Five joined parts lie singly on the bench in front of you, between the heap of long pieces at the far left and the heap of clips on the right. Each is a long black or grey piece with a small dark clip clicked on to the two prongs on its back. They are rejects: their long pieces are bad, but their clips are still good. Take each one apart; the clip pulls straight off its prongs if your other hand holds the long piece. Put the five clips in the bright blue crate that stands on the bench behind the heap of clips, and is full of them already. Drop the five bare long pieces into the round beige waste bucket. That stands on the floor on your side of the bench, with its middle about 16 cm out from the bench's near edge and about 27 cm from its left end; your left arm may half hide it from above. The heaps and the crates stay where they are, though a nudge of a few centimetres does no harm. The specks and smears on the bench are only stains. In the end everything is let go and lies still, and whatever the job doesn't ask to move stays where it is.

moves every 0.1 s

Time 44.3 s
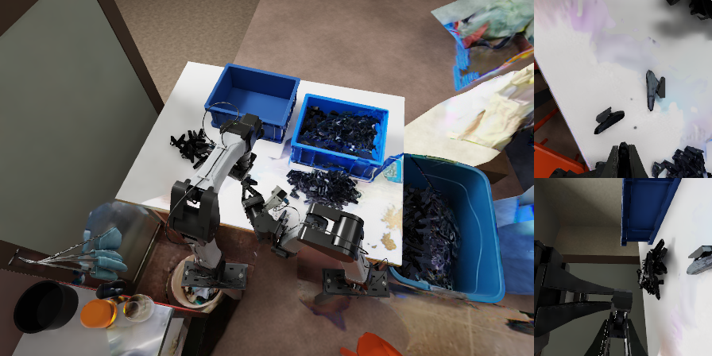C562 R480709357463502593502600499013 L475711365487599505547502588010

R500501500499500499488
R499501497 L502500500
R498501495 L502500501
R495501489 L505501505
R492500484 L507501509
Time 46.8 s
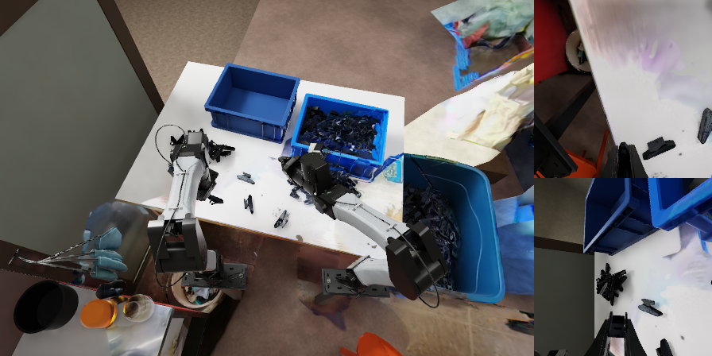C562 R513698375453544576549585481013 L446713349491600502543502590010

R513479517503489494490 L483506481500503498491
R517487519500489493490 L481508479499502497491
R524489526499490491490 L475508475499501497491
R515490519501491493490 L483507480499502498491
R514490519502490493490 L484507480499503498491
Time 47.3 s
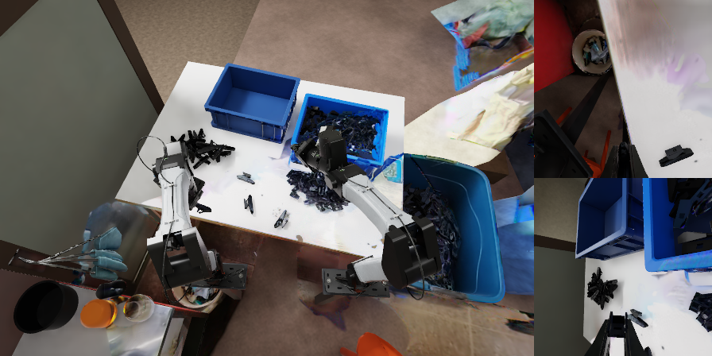C562 R522695384451552570558579482013 L437714342492600502542502591010

R518492521500489491490 L481508478499503497491
R526492528500490490490 L476508474499502497491
R517491521502491492490 L485507480499504497491
R516495520502490492490 L485508481499504497491
R518501522501489491490 L483509478499504496491
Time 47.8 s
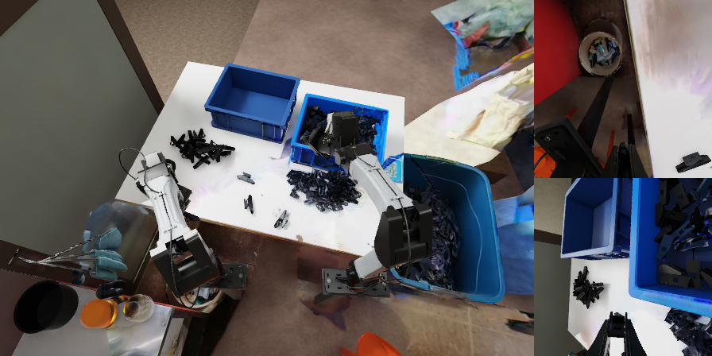C562 R532695393451561562568571483013 L427715334494600501541502591010

R526505528500490489490 L478509474499503496491
R518504521501492491490 L486507481499504497491
R515509519502491491490 L487507482500504497491
R515515518501490491490 L484508480500504497491
R520523522500491489490 L479509476499503497491
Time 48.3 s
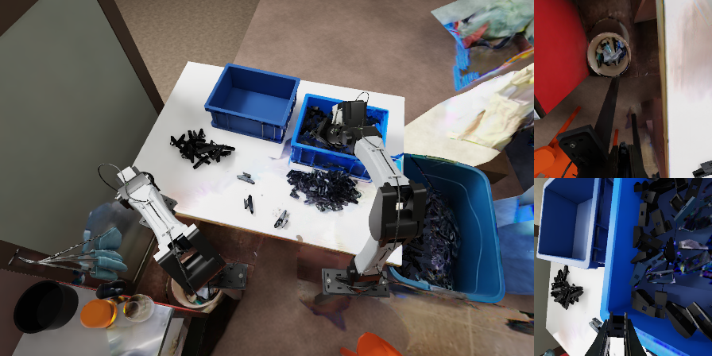C562 R541701402453569555577562487013 L418716325495600499540502592010

R515519516500493491490 L486509483500504497491
R513520515500492491490 L485510483500504496491
R513519516500492491490 L484510483500503496491
R516521518500493491490 L483510483500503496491
R515522514500494491490 L485508487500503497491
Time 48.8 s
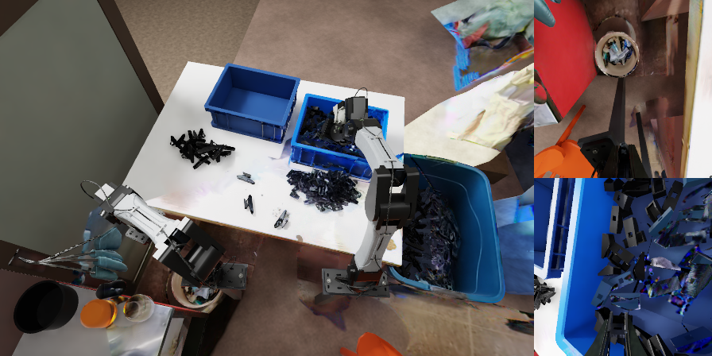C562 R547711408456576548584553491013 L410718317498600498540503592010

R510515510501495493490 L489506492501503498491
R508510510501495493490 L489504495502503499491
R509508510500496492490 L488502495502502499491
R510509510500497492490 L488502496
R510510508500497493490 L489502497
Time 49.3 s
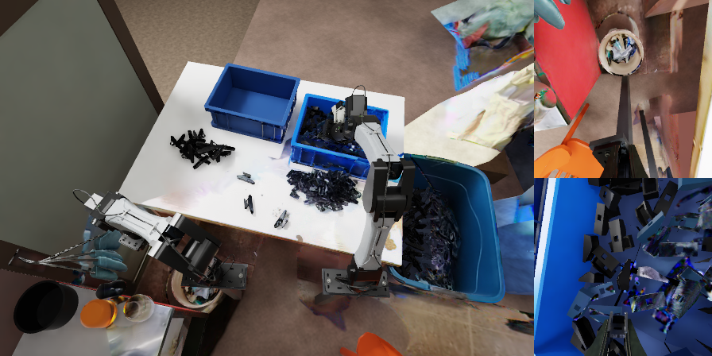C562 R550716411459580544588548496013 L407719313501600497542503591010

R509509507500498493490 L490501498
R508508507500498493490 L490501498
R508508507500498493490 L490501499
R508508507500498494490 L490501499
R507506506500499495490 L492501500
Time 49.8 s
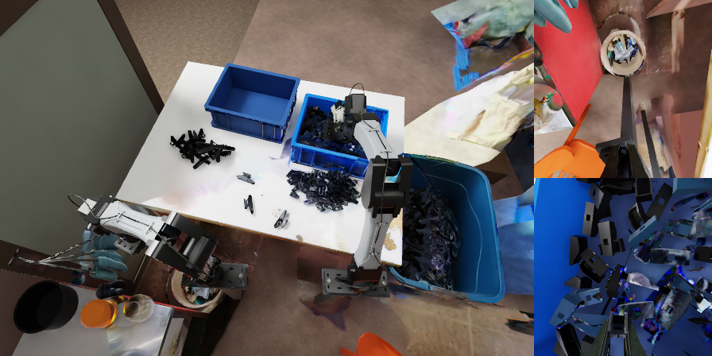C562 R552718413461582542590543499013 L404719311501600497542503591010

R505505504500500496490 L495501502
R504504502500501497490 L496501503
R504504502 L496501503
R503504502 L497500503
R503504502 L497500503
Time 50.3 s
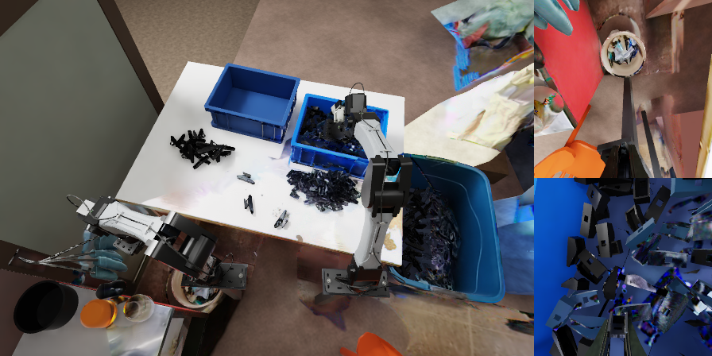C562 R552719413462582542591542500013 L403719311501600497543502590010

R503504502 L498500503
R502504501 L498500502
R501503501
R500503500
R500502500
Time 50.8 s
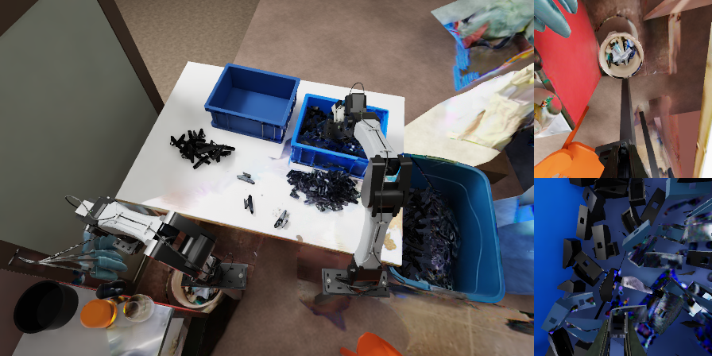C562 R553719413463583542591541499013 L403719311501600499542501591010

R499502499
R499502499
R499502499
R499502499
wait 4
R499502499499500500526 L500500500499500499527
R499501499499500500526 L500500500499500499527
R500501499499500500519 L501501500500500499519
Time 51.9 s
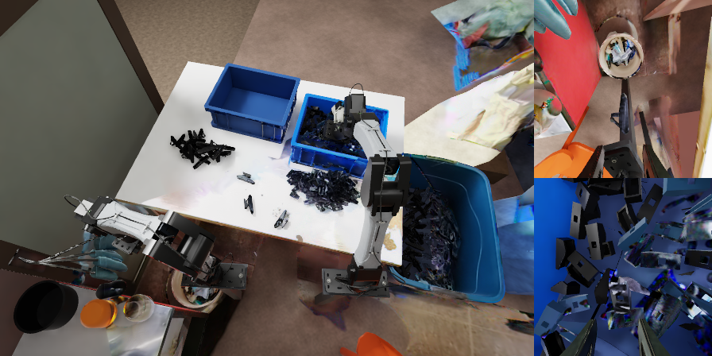C562 R553721414464584542592540498037 L402719311501600499542501591035

R500496499
R499495499 L502500499
R499495500 L502500499
R496485496501498507500 L513501508
R493475493501496514500 L525501518
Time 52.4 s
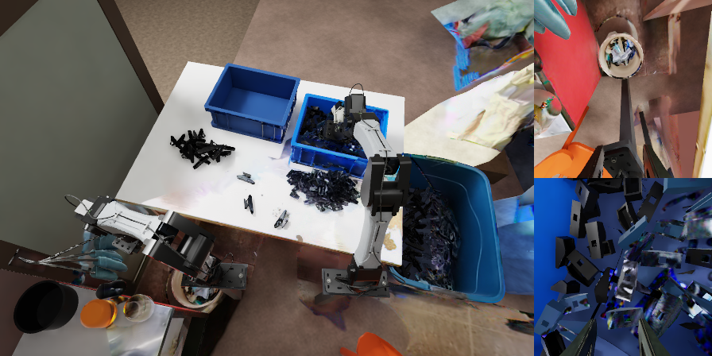C562 R553721413463583541591542498037 L403719313501600499543501590035

R489467491501495517500 L535502525500499500500
R486458491502495518500 L541503525499496500500
R484451493505495518500 L542505523499494499500
R487454498507496514500 L530505512499493498500
R487450496508497514500 L529505511498493498500
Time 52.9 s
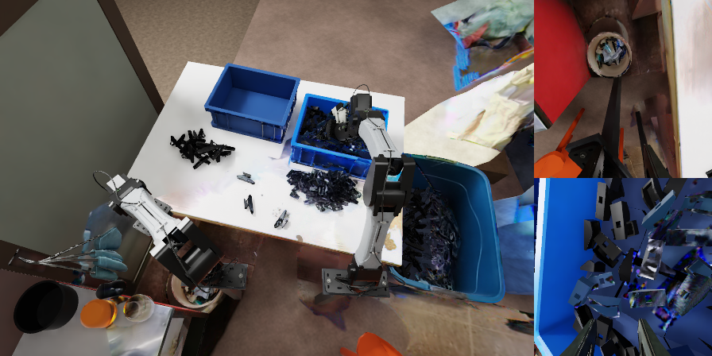C562 R549716409447578534582557499037 L415719324499600500546500589035

R486447493508498515500 L533505514498494499500
R483443489508497517500 L540506519498495499500
R487453490506498514500 L529505510499493499500
R485462485504498514500 L527505510498492499500
R482470480502497515500 L531505513498493499500
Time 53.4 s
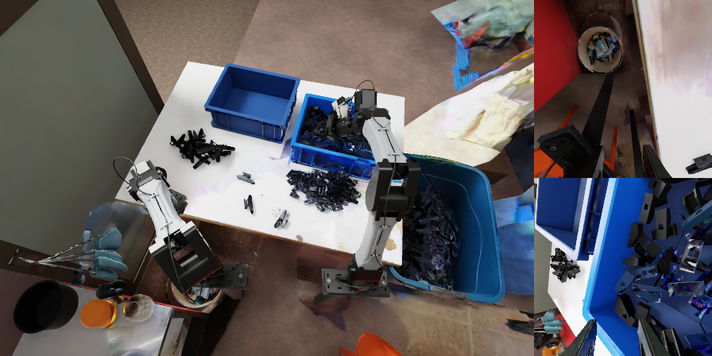C562 R545705406436568535573568503037 L426719333500600500545500589035

R479471475502497517500 L538505519498495500500
R483473481503497514500 L526505511498494500500
R480476478503497514500 L524505513498493500500
R477479476503497515500 L527504518499493500500
R473482470501496517500 L533504524499495500500
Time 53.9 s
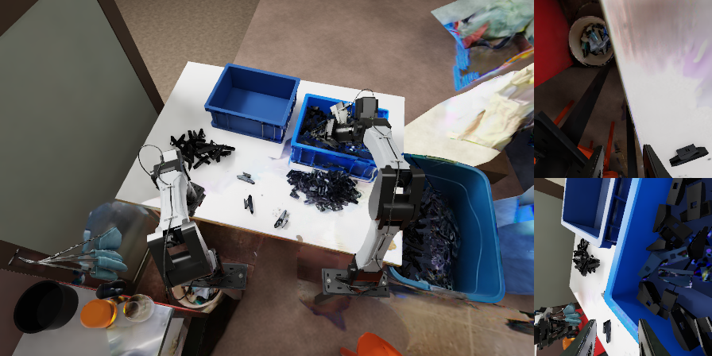C562 R540702400426557536563578505037 L439721340501600498546502589035

R478482476500497514500 L522501519500494501500
R476482475500496514500 L522500520501494501500
R475484474501496515500 L526500523501494501500
R472485468500495517500 L533501528501495501500
R478485473499495514500 L523501519500495501500
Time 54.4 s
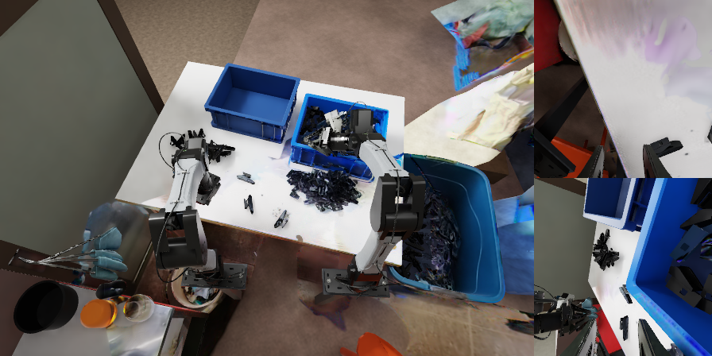C562 R532701393417545534550586508037 L450721349500600498545502589035

R478485473498495514500 L523501518500495501500
R477486473500495515500 L527500522501495501500
R473487467499495517500 L534501527501496501500
R479488471496495513500 L523502519501496501500
R480490470494495513500 L523502518500495501500
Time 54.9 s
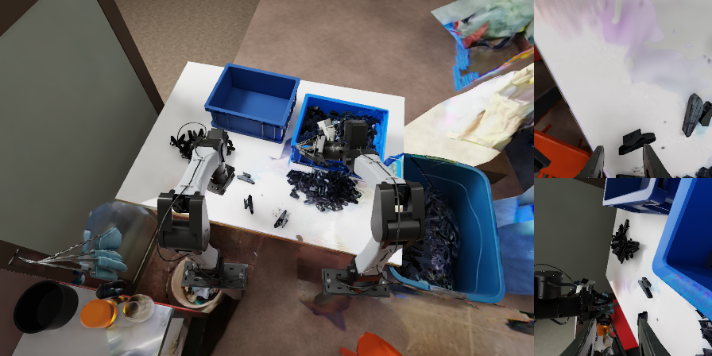C562 R525700386411532532537593510037 L461722358500600498543502590035

R479489471498495514500 L527502521500496501500
R475491466497494516500 L534503526500497501500
R481492470493495513500 L524504516500497501500
R482494470491495513500 L523507516500496501500
R482493472494495513500 L525508518500496501500
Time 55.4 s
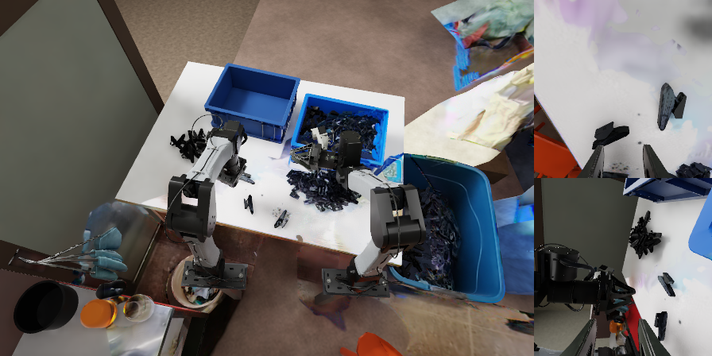C562 R518699379406517529521597515037 L471723366500600498542502591035

R481494470494495513500 L528510521500497501500
R483497472492495511500 L524510517
R487500476490496510500 L518511513500497501500
R489502480491496509500 L514511511
R491506483491496507500 L512512508
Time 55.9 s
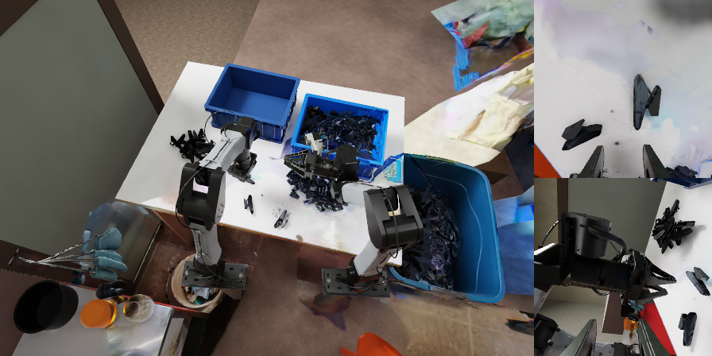C562 R512695372403503525507598517037 L478727373499600498541502591035

R492510486490496506500 L510511506
R493509487492497505500 L509509505
R493508488493497504500 L509508505
R494507488493497504500 L509508505
R494506489494498504500 L509508504
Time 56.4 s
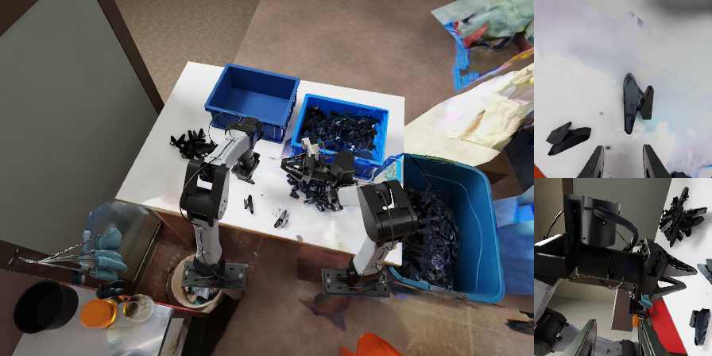C562 R510696369403497523501599514037 L480730375499600498541502591035

R495506489494498503500 L508507503
R497507491495498502500 L506505502
R498505494496499501500 L504504502
R499505494497499501500 L504503501
R499505494 L504503501
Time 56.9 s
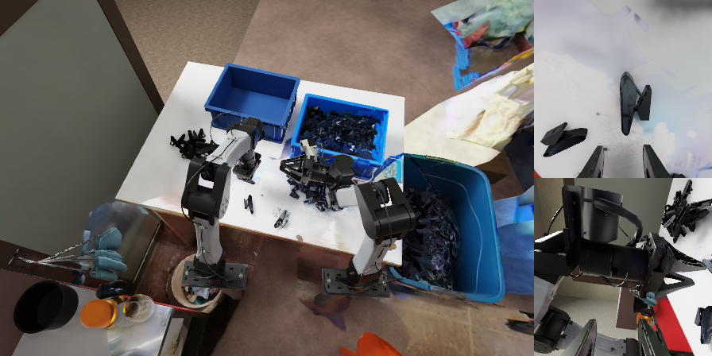C562 R509697368402496521498599511037 L481731375499600498540503591036

R499505494 L504503501
R499505496 L504503501
R499501497 L502503501
hold
hold
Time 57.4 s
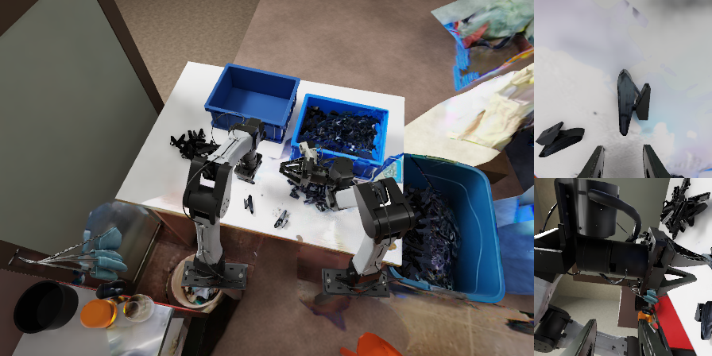C562 R509698367402496521498600509037 L482731375499600497540503592036

hold
hold
L504508498
L510515496501499500500
L507523493
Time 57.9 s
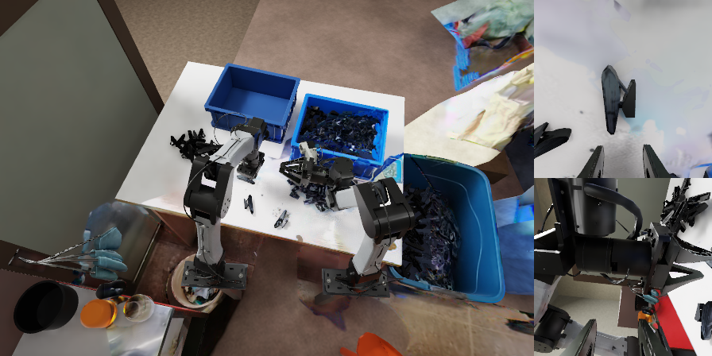C562 R509698367402496521498600509037 L485733378501600502540498592036

L500530487496498502500
L495530487495499502495
L494526488495499502495
L494517488496500502492
L494512488496500502492
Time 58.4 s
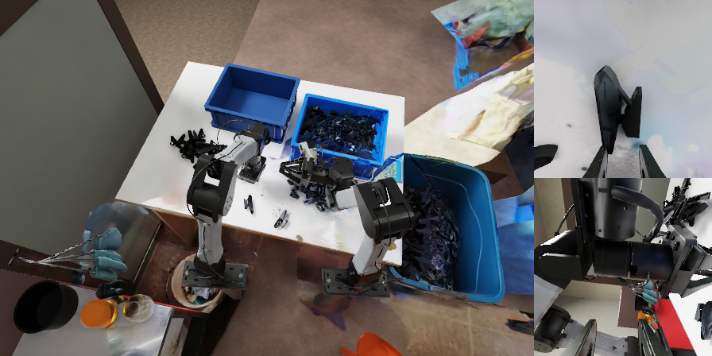C562 R509698367402496521498600509037 L486739377500600502539498592028

L494512488496500502492
L494512488496500502492
L494512488496500502492
L494512488496500502492
L494512488496500502492
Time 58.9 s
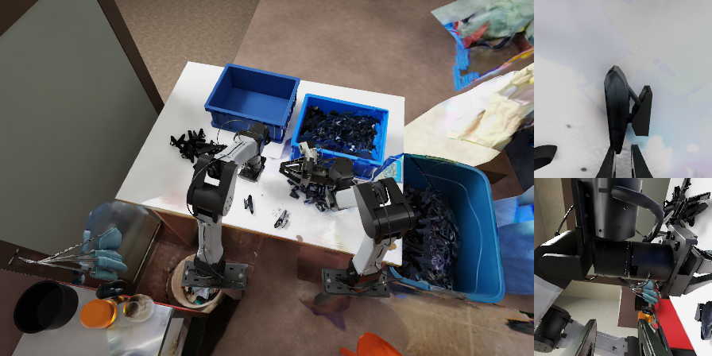C562 R509698367402496521498600509037 L486739377500600502539498592013

L494512488495500502494
L494512488495500502495
L494512488495500502495
L495511489496500502495
L495512489496500502500
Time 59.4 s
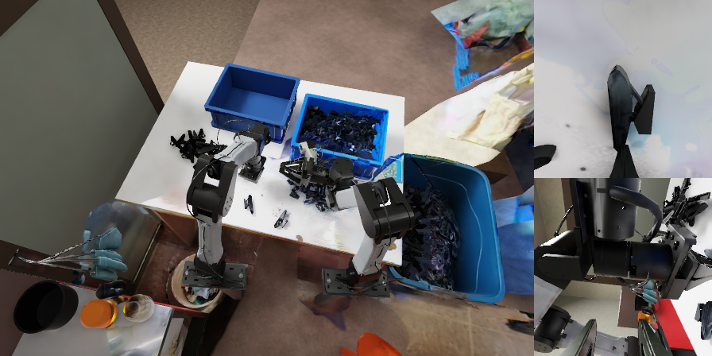C562 R509698367402496521498600509037 L486739378500600503539497592000

L494512487495500502500
L494512487495500502500
L494512487495500502500
L494505487495500502500
L494497487495500502500
L493484487496508502500
L492472487496515502500
L492460493500522500500
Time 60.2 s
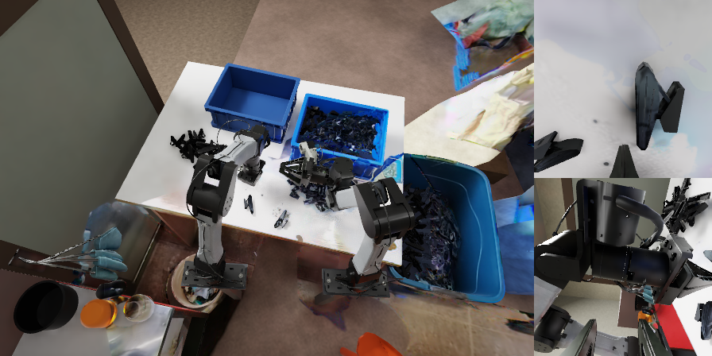C562 R509698367402496521498600509037 L484737372497600493545507589000

L493450500505526497500
L491446498506529496500
L487447496506529496500
L489462499505545496500
L493475502505560496500
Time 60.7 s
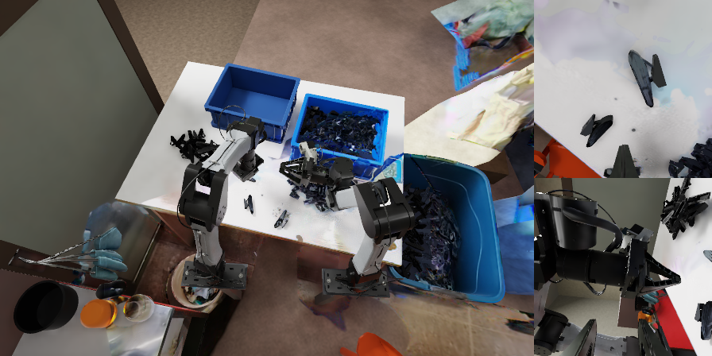C562 R509698367402496521498600509037 L481724369498600495576505565000

L496484502504573497500
L497486501503580498500
R489509501497500499500 L497486501503583498500
R477517501494500499500 L497486501503584497500
R480516503494501499500 L497486501503561498500
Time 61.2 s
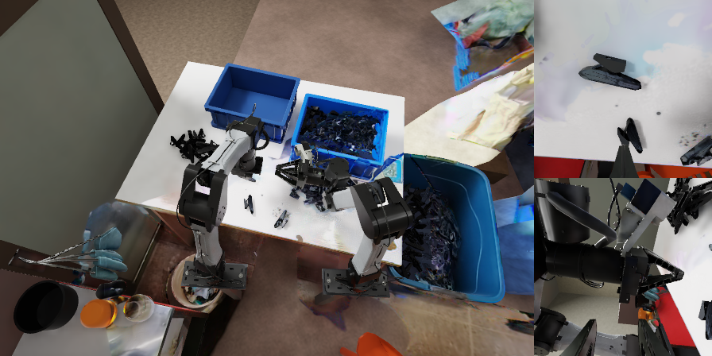C562 R504699364402497517498600507037 L481723370498600496598501478000

R482521508493503499500 L492478497503545498500
R483520511494505499500 L488471493503531498500
R481521511494504499500 L487466493504524497500
R487514511496504499500 L490470497505516497500
R489509514498505499500 L493475499505513497500
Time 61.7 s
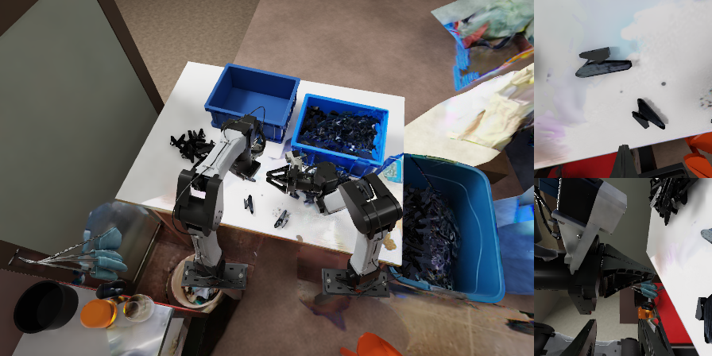C562 R498706363402500518500600500037 L478718367498600495584499446000

R489505514499504500500 L494478499504511498500
R488506514499504500500 L493478498504510498500
R489506514499503500500 L494478500505509497500
R490505514499503500500 L494478500505508497500
R490504513499503500500 L494478499505508497500
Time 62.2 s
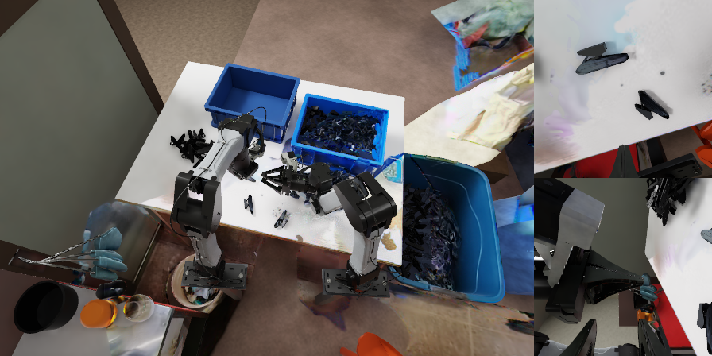C562 R494708363402501518501600498037 L476716365498600495578499438000

R490504513499503500500 L495479499505507498500
R491504513499503499500 L495479499505507498500
R494504513499503499500 L496481500504505498500
R496503512500503500500 L497483501504503497500
R497501512500503500500 L497484502504502497500
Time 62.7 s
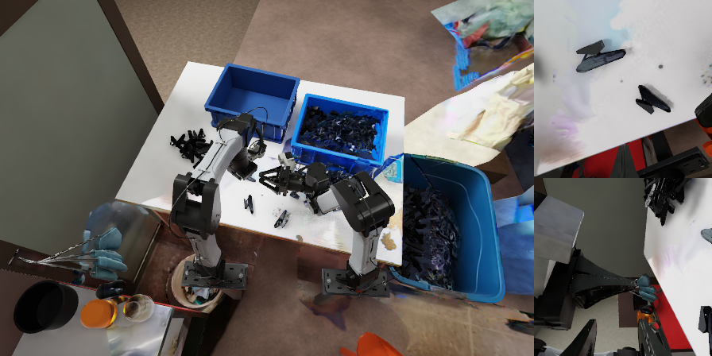C562 R492709364402502519502600497037 L476715365497600495574499433000

R497501512 L497485501504501498500
R498501511 L498485501504501498500
R498501511 L498487501504501498500
R498502509 L499491501503501498500
R499502505 L500497500
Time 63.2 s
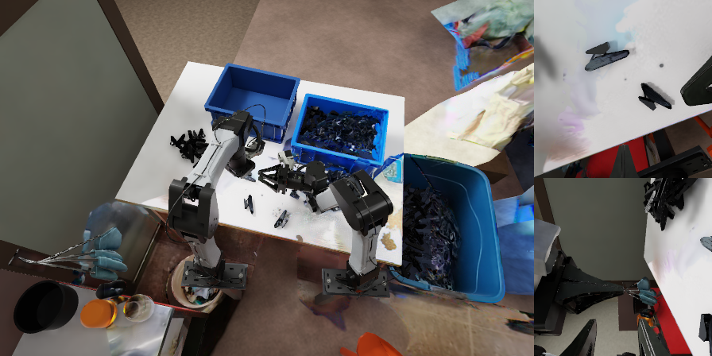C562 R491709366402502521501600497037 L475711365499600500574501432000

R500501503
hold
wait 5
R509497499 L506512507499494500536
R519494498 L511523514499488500536
R523492495 L515534520499485500521
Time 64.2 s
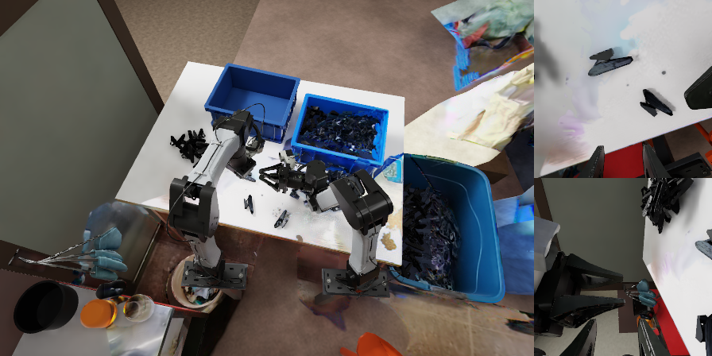C562 R493710368403503522502600496037 L476713369500600502577501436035

R526490492 L516539519497485501500
R522488488 L515537514496487501500
R517489487501497501500 L513531510496489501500
R511492487501497501500 L509521506497468501500
R507494487 L506513502498448500500
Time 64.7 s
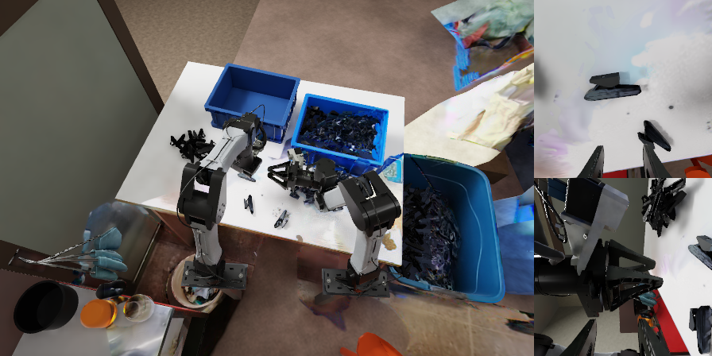C562 R499708368403502523502600496037 L479723374499600499589500455036

R505494488 L505508502499431500500
R505494489 L505507502499423500500
R505493490 L504507501499418500500
R505494490 L504507501499416501500
R504494493 L503507501499415501500
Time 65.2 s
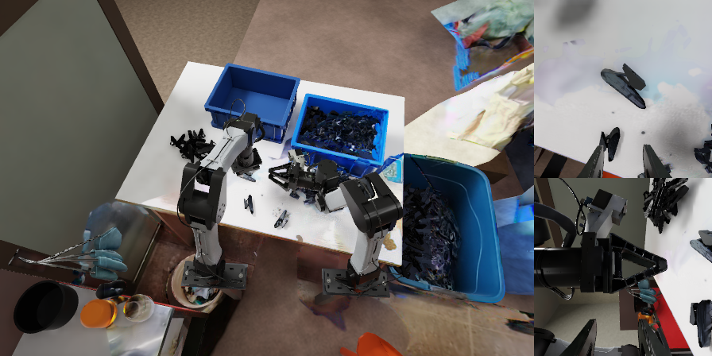C562 R500707366402502522501600497037 L480723374500600499589501545036

R502496496 L503507501499415501500
R501499498 L505512503499437501500
L507516506499458501500
L508519506498476501500
L508520504497485502500
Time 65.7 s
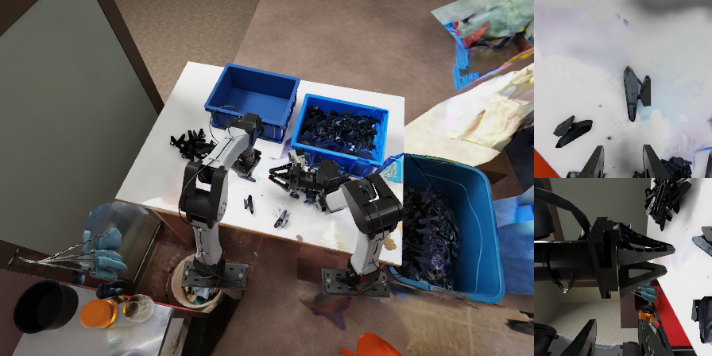C562 R500707365402501521501600497037 L481725375500600499545501589036

L507518504498490502500
L507515505499493502500
L506515505499494502500
L506516505499495502500
L505515503499496502500
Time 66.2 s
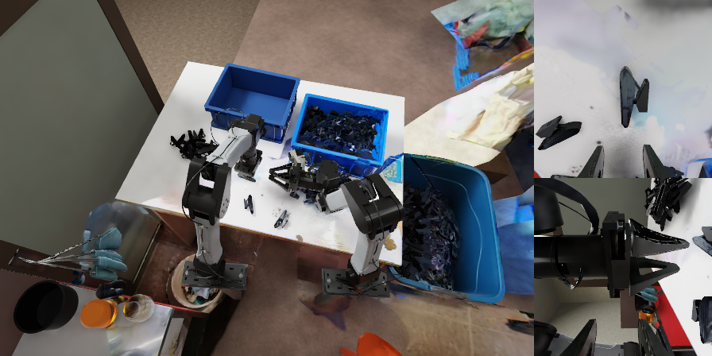C562 R500706365402501521501600497037 L483728377500600499538501592036

L504512502499497502500
L503510500498498502500
L503510500
L503510500
L503510500
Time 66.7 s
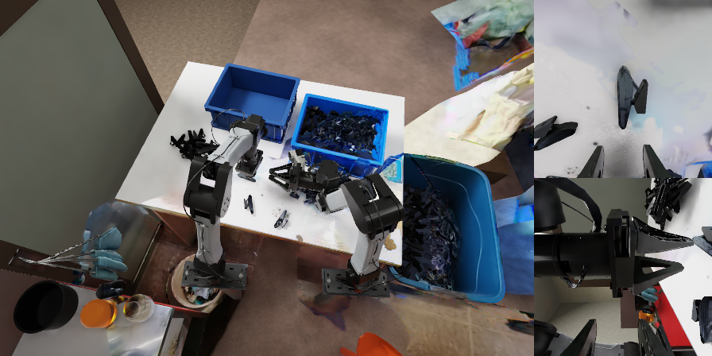C562 R500706365402501521501600497037 L484730377500600499537501593036

L502508500
L500504501
hold
hold
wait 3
L502509499
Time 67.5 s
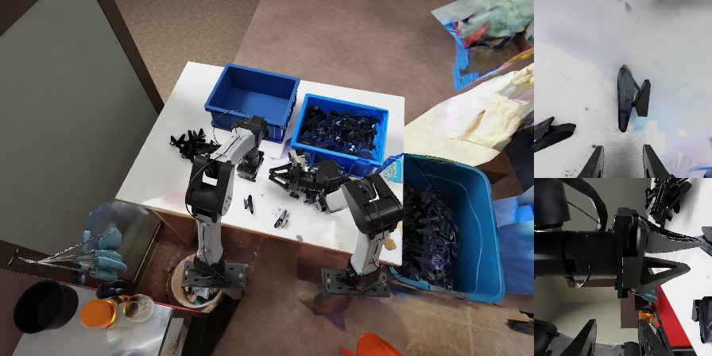C562 R500706365402501521501600497037 L484731378499600498536502593036

L504515498
L504516494
L500520488496500501500
L497521488496500501500
L496520488496500501500
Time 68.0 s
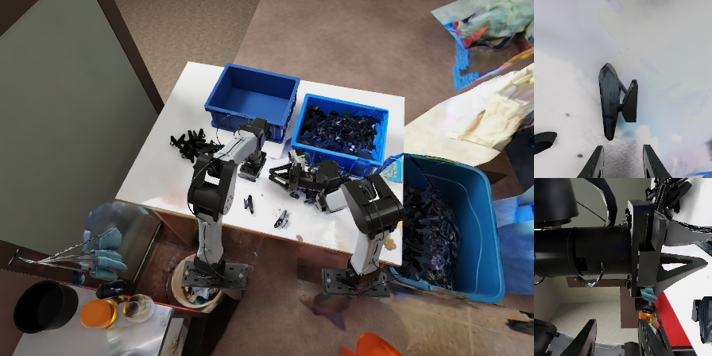C562 R500706365402501521501600497037 L486735379500600502537498593036

L496518488496500502500
L496515489496500501500
L496515489496500501500
L496516489496500501500
L496517488496500502500
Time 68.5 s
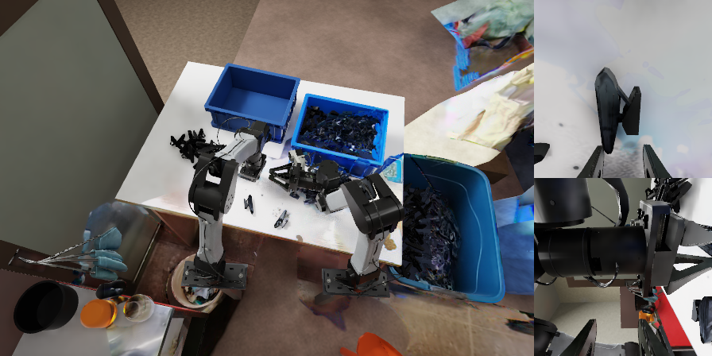C562 R500706365402501521501600497037 L486739380500600502537498593036

L496514488496500502500
L495512488496500502500
L495512488496500501500
L495512488495500501500
L495512488495500501500
L496512488496500501500
L496511488496501501500
L496511488495500501500
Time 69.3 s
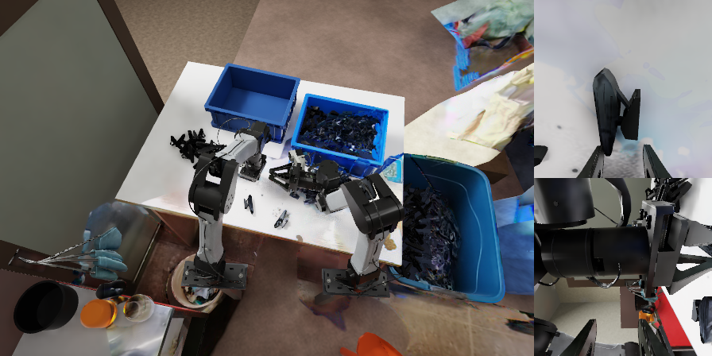C562 R500706365402501521501600497037 L486739380500600502536498593036

L495512488495500502500
L496511488495500501500
L496511488495500501500
L496511488495500502500
L496511488495500501500
L496511488495500501500
L497503492495500502500
L498496495495500501500
L498494495496500501500
L499492497
